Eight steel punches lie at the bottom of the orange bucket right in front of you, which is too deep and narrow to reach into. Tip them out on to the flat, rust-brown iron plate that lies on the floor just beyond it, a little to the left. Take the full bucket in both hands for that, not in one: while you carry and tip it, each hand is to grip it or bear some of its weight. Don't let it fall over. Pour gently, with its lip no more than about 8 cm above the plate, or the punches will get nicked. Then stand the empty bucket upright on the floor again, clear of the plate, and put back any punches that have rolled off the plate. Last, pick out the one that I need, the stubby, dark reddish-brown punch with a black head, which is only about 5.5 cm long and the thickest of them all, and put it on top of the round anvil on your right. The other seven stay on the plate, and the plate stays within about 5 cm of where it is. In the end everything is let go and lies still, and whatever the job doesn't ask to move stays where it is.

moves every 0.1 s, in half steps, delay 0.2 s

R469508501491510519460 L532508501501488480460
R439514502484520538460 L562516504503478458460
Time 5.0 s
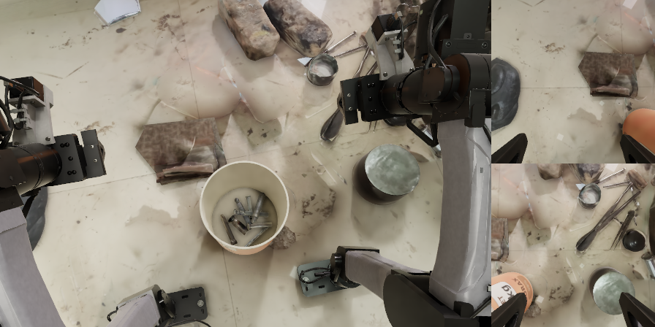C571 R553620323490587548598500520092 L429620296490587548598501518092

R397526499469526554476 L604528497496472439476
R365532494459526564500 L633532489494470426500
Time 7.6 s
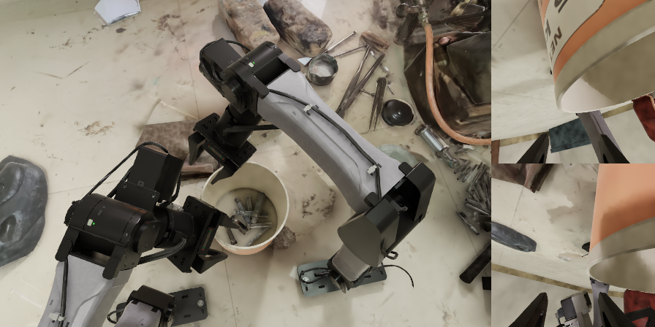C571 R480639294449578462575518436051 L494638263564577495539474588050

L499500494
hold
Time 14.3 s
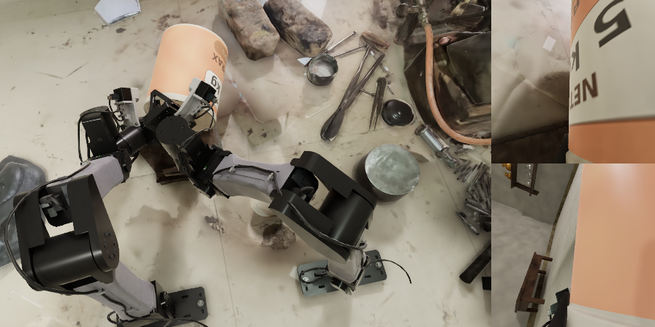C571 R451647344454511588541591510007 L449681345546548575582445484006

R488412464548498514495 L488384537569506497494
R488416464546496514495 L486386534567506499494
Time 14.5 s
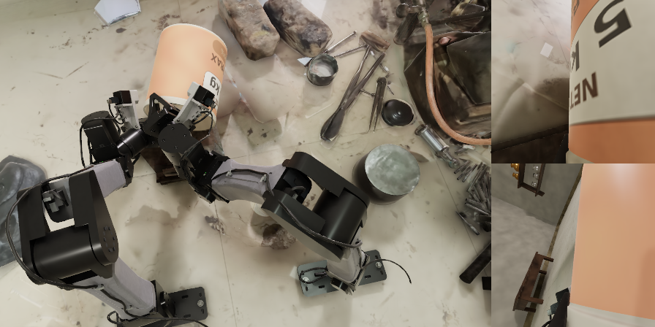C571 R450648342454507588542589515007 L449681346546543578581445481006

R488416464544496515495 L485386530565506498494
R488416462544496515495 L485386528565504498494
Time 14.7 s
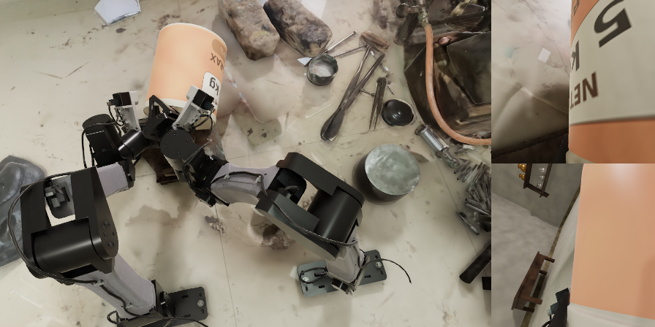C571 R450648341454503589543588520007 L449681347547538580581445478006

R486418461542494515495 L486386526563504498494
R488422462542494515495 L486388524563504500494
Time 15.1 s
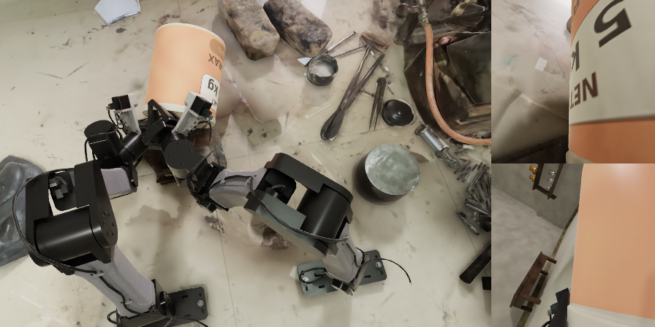C571 R449649339454496589545585527007 L449681347548530583580446474006

R488424460538494514495 L485390518559504499494
R490428460536494514495 L485392516557504501494
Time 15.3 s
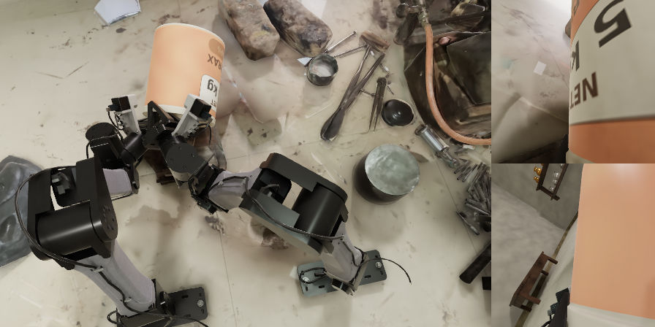C571 R449649338454493588545584530007 L449681348548527584579446472006

R490428460534492516495 L486392514555504501494
R490428460534492516495 L486392512554504503494
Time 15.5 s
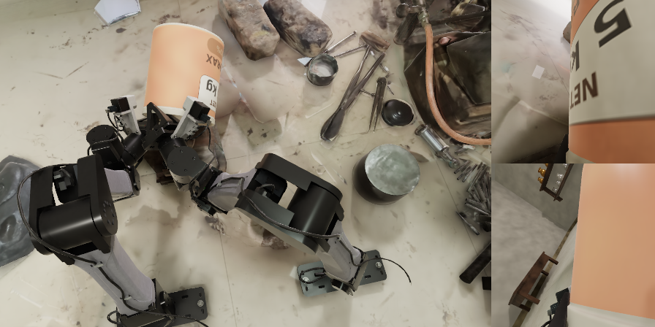C571 R449649338454490588546582533007 L448681348548523585579446470006

R488430460532492515495 L484394512552502502494
R488430460532490515495 L484394510550502502494
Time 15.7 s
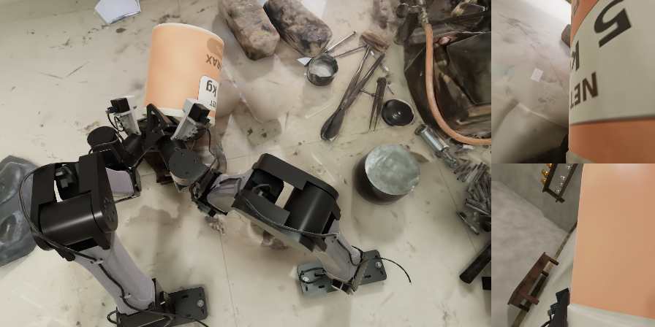C571 R449649337454488588547581536007 L449681349548520585578447468006

R488434460530490515495 L485398508548502502494
R488436462528490515495 L485402508546502501494
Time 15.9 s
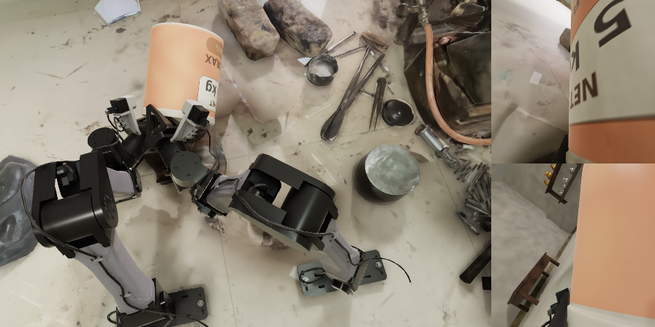C571 R449649337454485587547579538007 L449680349548518586578448466006

R488442464524490514495 L485408506544502501494
R487446466520488513495 L483414505540502502494
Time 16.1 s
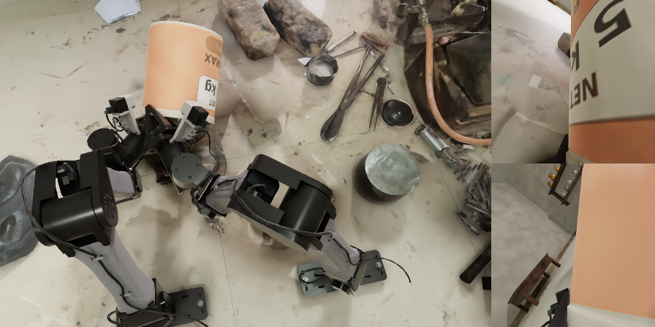C571 R448648336454483587547578541007 L449678350549515586578449465006

R489450468518488515495 L483420503538502502494
R489456470514488514495 L483428503534500503494
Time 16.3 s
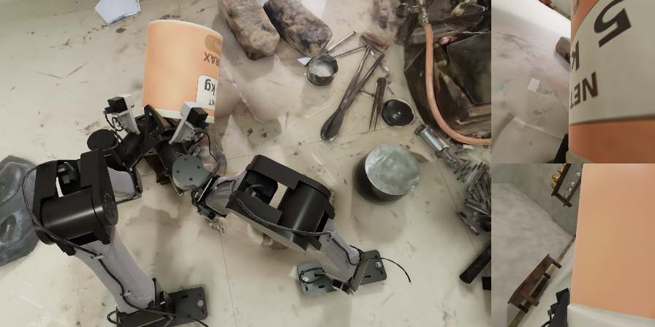C571 R448647335454480587548577543007 L449677350549511586578449463006

R488460472514488514495 L483432503532502503494
R488462474512488514495 L484436501530502503494
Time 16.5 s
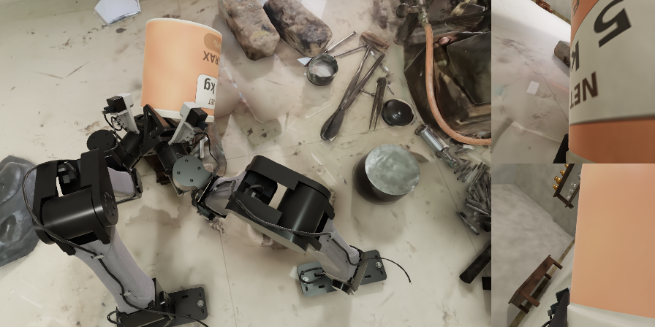C571 R448646335454479586548576544007 L449676350549509587578450462006

R490462474512488514495 L484436501528502503494
R490464474512488514495 L484438501528502503494
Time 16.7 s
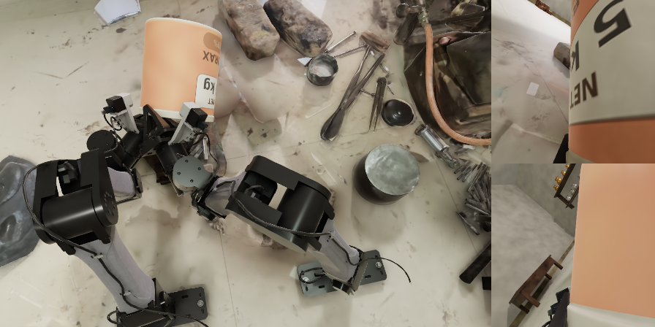C571 R448645335454478586547576544007 L449675350549509587578450461006

R490464474512488514495 L484438501528502505494
R490464474512488514495 L484438501528502505494
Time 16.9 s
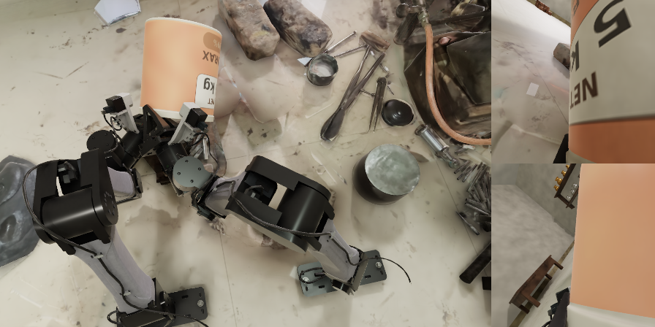C571 R448645334454478586547576545007 L449675350549508587578450461006

R490464476512488514495 L484440501528502503494
R490464476512488514495 L484440501528502503494
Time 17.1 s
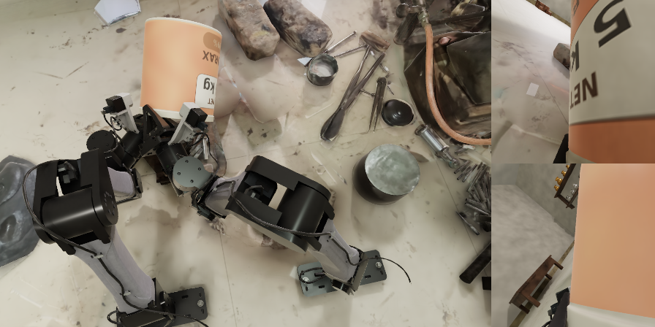C571 R448645334454478586547576545007 L449675350549508587578451461006

R485480490494486509495 L485464504506500503494
R483496503477486506495 L485490506483498503494
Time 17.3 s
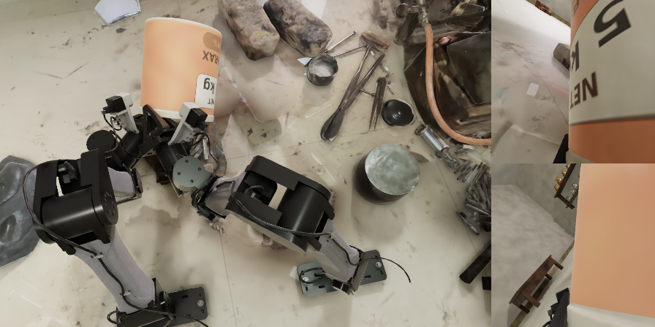C571 R448645334454478586547576545007 L448675350549508587578451461006

R489486516460484508495 L489486502467498505494
R494462523452484508495 L492464501459498505494
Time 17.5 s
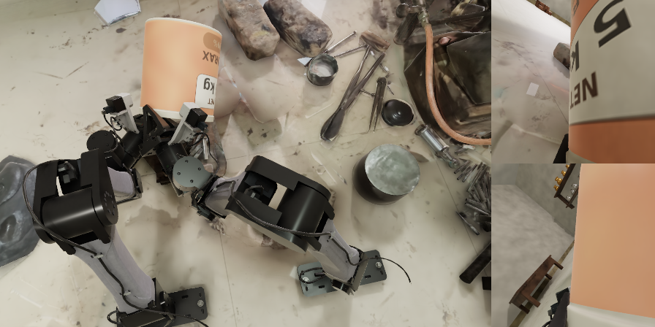C571 R448646335454480587547577543007 L448676350549511587578450462006

R501434529449486512495 L496432501458496507494
R505424531449486514495 L496420501458496507494
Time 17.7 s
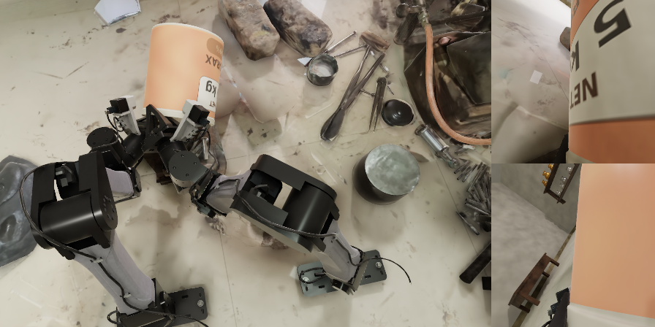C571 R449649337454490588546582533007 L449680348549522585579447469006

R505432521443482513495 L496424489454492507494
R506444511439482512495 L496432475448490506494
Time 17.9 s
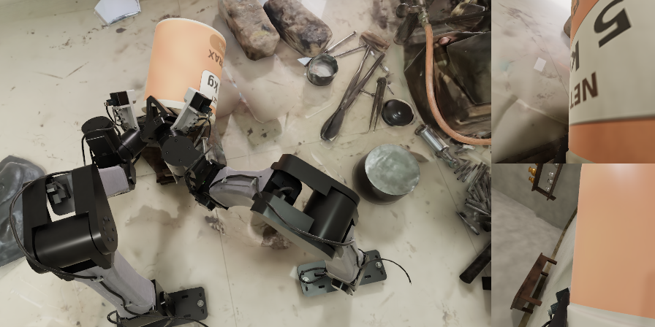C571 R450644341454500589544587523007 L449677348548534581580445475006

R510446485435478512495 L499432445444484505494
R514442464433474511495 L500424423442480505494
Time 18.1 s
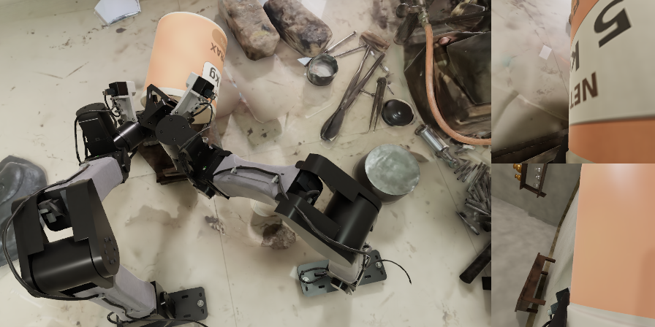C571 R451640344453510588541590511007 L449673347546545576582445483006

R518436440429470511495 L507416396441472504494
R520432424430466509495 L509408382441468503494
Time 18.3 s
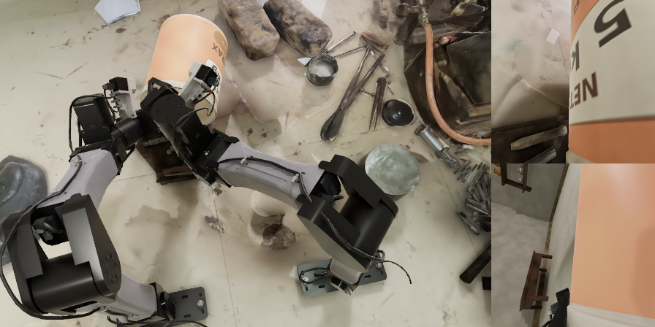C571 R453638345451523584539592497007 L450671342543558569583445495006

R527436409426462506495 L515406369439460500494
R533440398425460502495 L523406362438454498494
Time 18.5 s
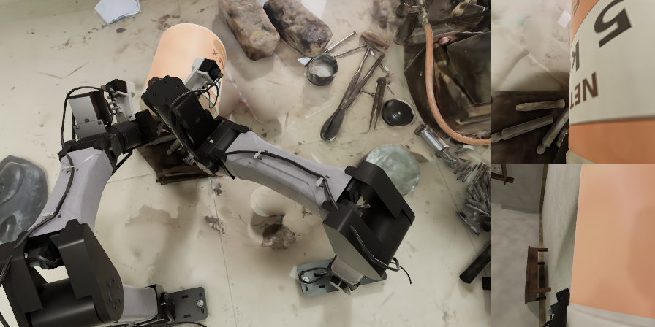C571 R454635342446536576537591483007 L450667333538571560585447508006

R537440382425456500495 L538402352440448494494
R544436369425454498495 L548396344442442493494
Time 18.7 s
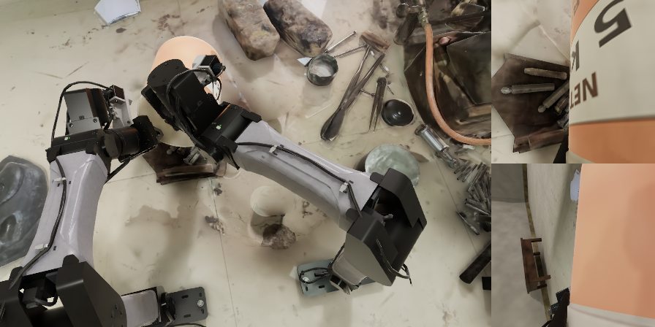C571 R455631337440548564538588470007 L452661323533581549584451524006

R548440358428452496495 L558402343447438489494
R548446356432452493495 L566408347449436488494
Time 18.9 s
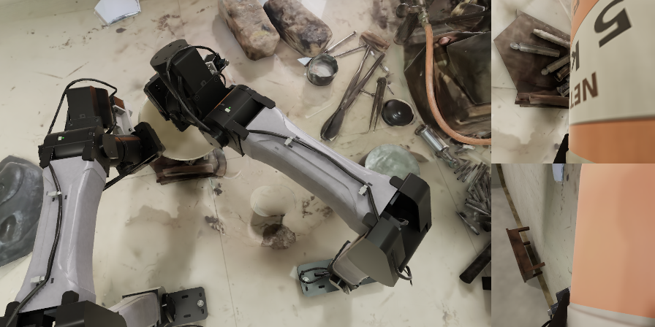C571 R457629331435559548543580458007 L456655311530588536580456541006

R546472355433454489495 L572430354450434482495
R544494357434452485495 L575450360451432478495
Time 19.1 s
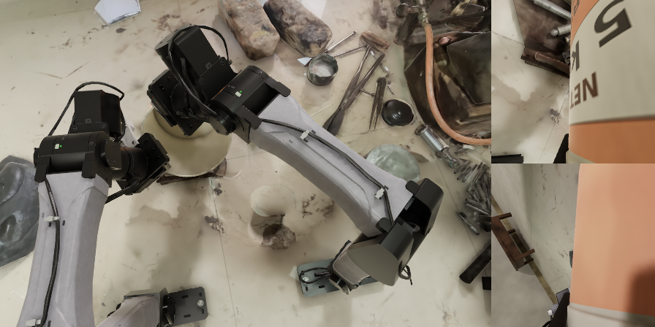C571 R460625322433568530549571450007 L462648298528593525574463556006

R537518358436452481495 L580470367450432474495
R539528360438454480495 L588478372451434468495
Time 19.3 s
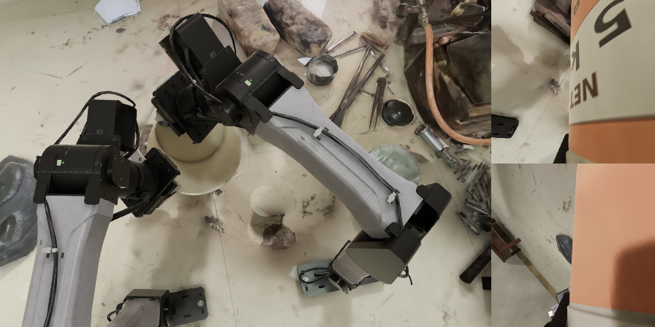C571 R463624312433574512558561445006 L469643286529594515565469569006

R538538368443462475495 L587486378455446466495
R532542376446468473495 L582490382457456463495
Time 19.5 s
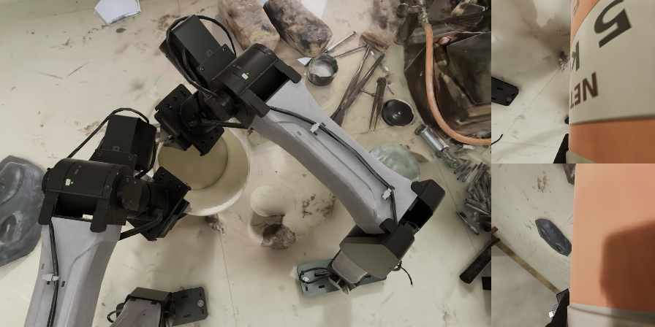C571 R465626303437577492567549445006 L475641275532595506554477581006

R525542397450476472495 L564492403463466464495
R518544414452484472495 L552496419465474464495
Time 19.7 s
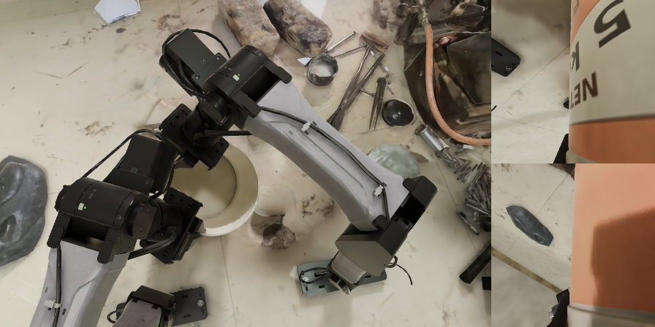C571 R468630293445580476576537447006 L482641265538592498543484589006

R509548433457490475495 L539502437471480467495
R507550442461496475495 L531506448475486468495
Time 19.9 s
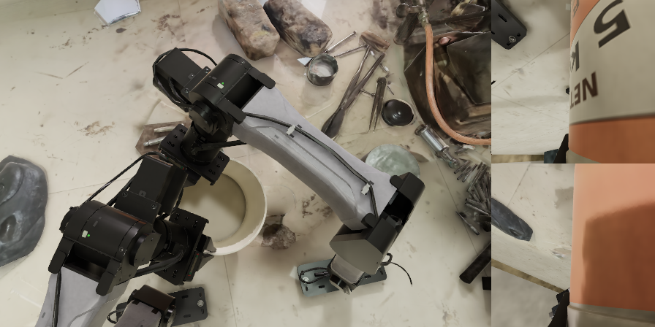C571 R469634285453581463583525450006 L486641257545589493535490593006

R505546456469500479495 L524512463482490473495
R505542468475502482495 L518514477488492476495
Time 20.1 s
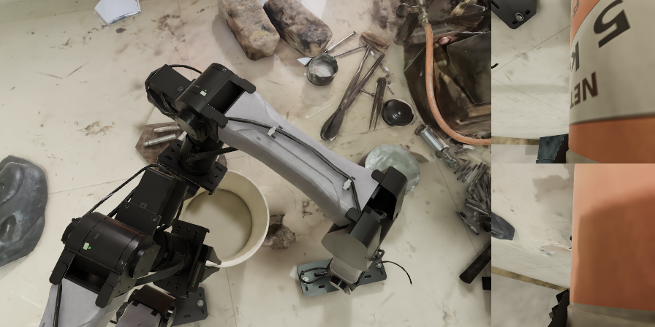C571 R470639279461580454587516453006 L488642252552585488530496595006

R505532485482506487495 L514516488495494483495
R501526492487506492495 L511516496500496488495
